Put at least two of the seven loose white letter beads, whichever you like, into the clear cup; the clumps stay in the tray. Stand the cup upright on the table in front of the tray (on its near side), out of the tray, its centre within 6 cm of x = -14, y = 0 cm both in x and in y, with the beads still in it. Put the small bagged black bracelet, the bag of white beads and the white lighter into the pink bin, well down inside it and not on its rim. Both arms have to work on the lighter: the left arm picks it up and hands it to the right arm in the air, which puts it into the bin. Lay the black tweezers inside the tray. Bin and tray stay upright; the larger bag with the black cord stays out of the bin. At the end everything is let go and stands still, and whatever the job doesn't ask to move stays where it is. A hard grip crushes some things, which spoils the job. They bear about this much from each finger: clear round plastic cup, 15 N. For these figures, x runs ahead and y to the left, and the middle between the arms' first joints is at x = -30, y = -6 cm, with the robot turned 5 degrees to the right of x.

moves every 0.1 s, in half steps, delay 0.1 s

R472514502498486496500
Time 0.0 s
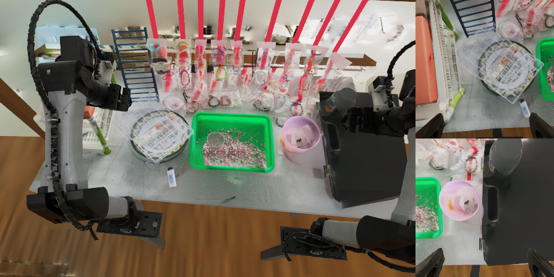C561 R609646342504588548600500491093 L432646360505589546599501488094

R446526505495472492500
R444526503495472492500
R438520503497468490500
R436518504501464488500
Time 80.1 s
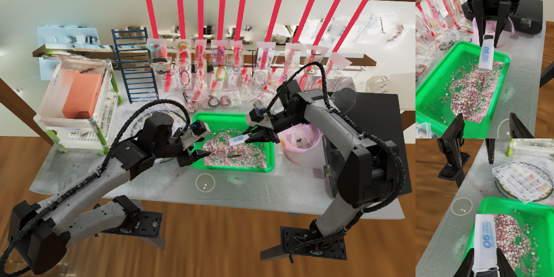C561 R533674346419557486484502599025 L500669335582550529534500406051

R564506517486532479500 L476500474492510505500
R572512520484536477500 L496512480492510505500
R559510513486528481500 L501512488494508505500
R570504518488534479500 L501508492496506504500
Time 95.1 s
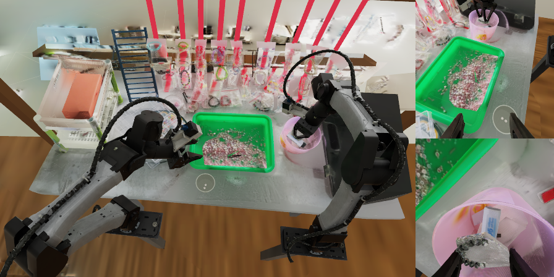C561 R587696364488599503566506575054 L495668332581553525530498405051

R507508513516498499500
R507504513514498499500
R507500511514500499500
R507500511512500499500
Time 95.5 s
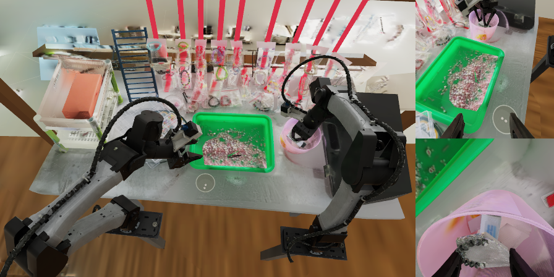C561 R587701364488599505566505575054 L495668332581553525530498405051

R507502509512500499500
R507502507510500499500
R507498507510500499500
R507492507510500499500
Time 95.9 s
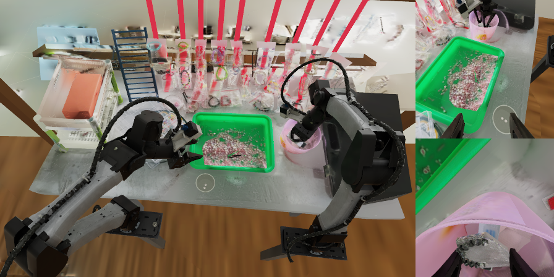C561 R588703364488599506566504575054 L495668332581553525530498405051

R507490507510500499500
R506490505508500499500
R506488503508500499500
R506488503508500499500
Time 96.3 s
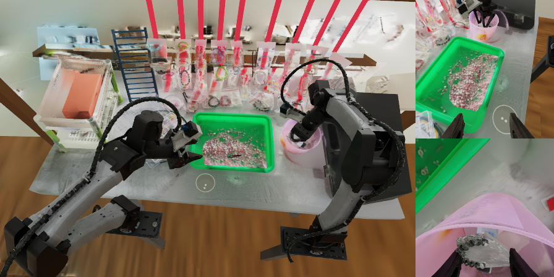C561 R588703365488599507566503575054 L495668332581553525530498405051

R504488504506498499500
R502486504506498499500
R500490504
R500494504
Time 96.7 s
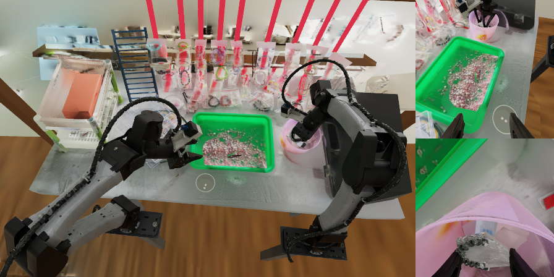C561 R588702365488599509566501575054 L495668332581553525530498405051

hold
hold
hold
R500500500500500500514
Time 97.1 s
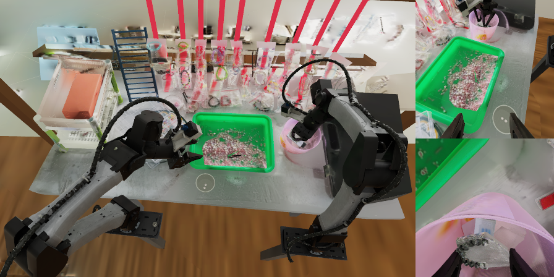C561 R588702365488599510566500576054 L495668332581553525530498405051

R500500500500500500509
hold
hold
hold
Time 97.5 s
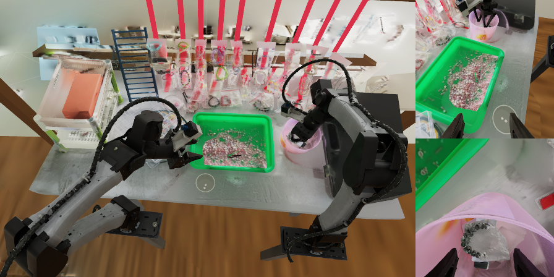C561 R588702365488599510566500576063 L495668332581553525530498405051

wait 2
R500472500506512503500
R500442500512522505500
R500416500517532507500
R498404498519536508500
R487416515517542511500
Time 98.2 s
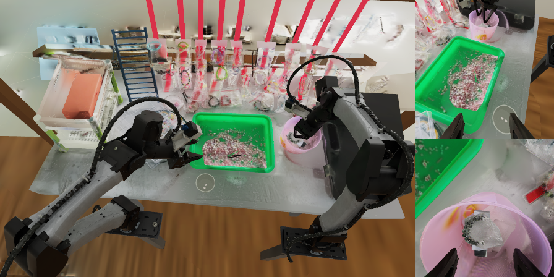C561 R589694366489598518571495570063 L495668332581553525530498405051

R479426532519546512500
R465456557519546512500
R454480572519542512500
R447494585519538510500
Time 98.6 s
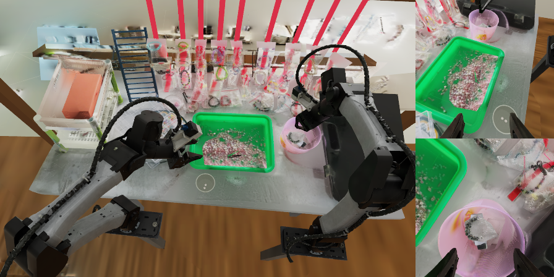C561 R587684369489595529584493554063 L495668332581553525530498405051

R448504597521538510513
R451514603519540508513
R453514602519540508507
R453510604523540508500
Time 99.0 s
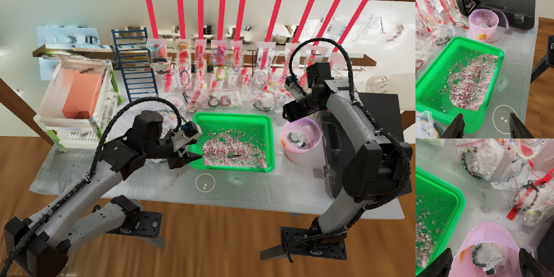C561 R579685380491592538591492540075 L495668332581553525530498405051

R453508606525540510500
R455508602525540510500
R455518602527544510500
R454528600529548510500
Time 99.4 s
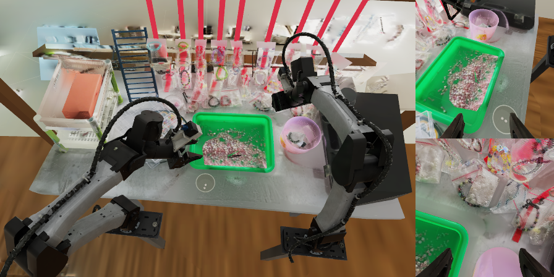C561 R572687393495588547597493524075 L495668332581553525530498405051

R465526579523540508500
R475538564525538510500
R487540553527538510500
R490546545527536508500
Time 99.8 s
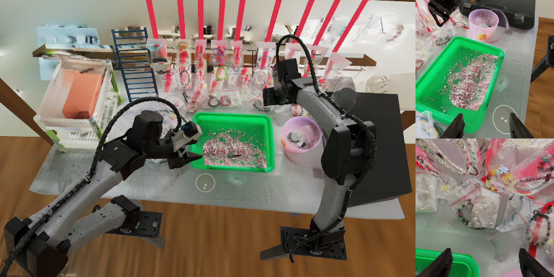C561 R567692401502584555600494506075 L495668332581553525530498405051

R489542533519526506500
R488540527516522505500
R490540523514520505500
R492544519512520503500
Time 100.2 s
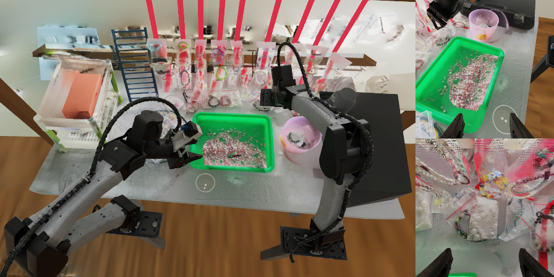C561 R567696404506579561600496494075 L495668332581553525530498405051

R491544517510516503500
R491542515510516503500
R491540513508514503500
R491540513508514503500
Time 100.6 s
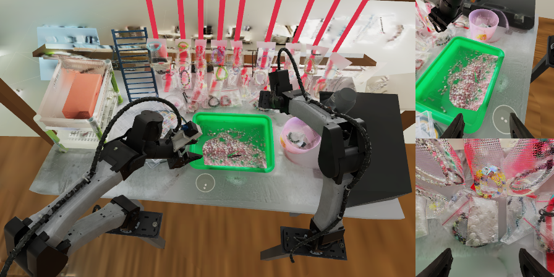C561 R567700404510577563599498488075 L495668332581553525530498405051

R489540513508512503500
R491538511506510501500
R491532511506508499500
R491526511504506500500
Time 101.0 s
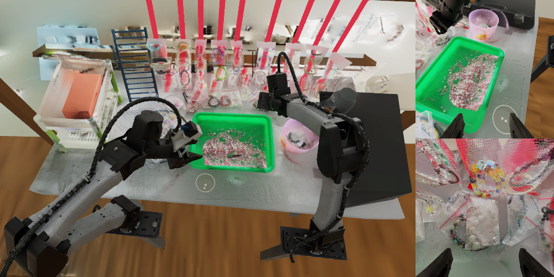C561 R567702405511576564599499484075 L495668332581553525530498405051

R491524509504506500500
R491526507
R491526507
R492524503
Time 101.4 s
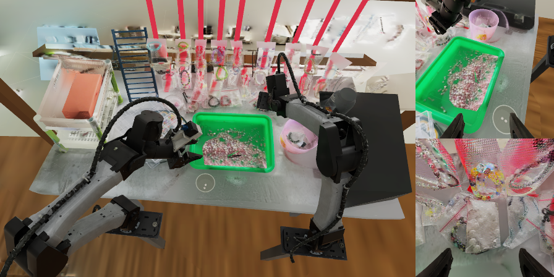C561 R567703406512575565598499482075 L495668332581553525530498405051

R496514500
hold
R502496504
hold
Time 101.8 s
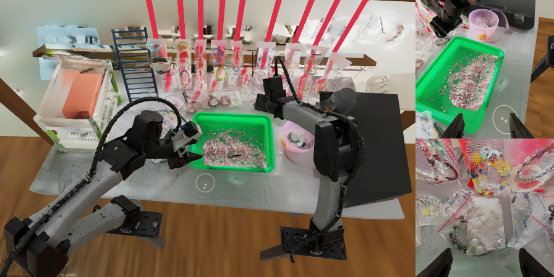C561 R566705406513575565598499481075 L495668332581553525530498405051

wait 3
R503510506
R503520512498496500500
R503526514
R501520514
